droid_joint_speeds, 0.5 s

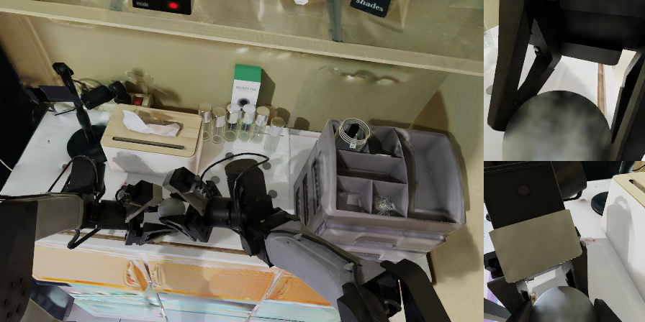R joints 32 90 45 11 -41 -24, 277 91 85, 17 89 -43, 98 -20 -3, 53. L joints 6 94 36 -10 73 66, 275 92 38, 20 -94 -28, -98 -22 4, 49. Camera -8 -2 698, 56 -5 -82, 8 -99 12

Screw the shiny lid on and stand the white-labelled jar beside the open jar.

[0.33, -0.13, -0.15, 0.10, 0.81, 0.41, 0.86, -0.02, -0.11, -0.20, 0.47, -0.10, -0.40, 0.92]
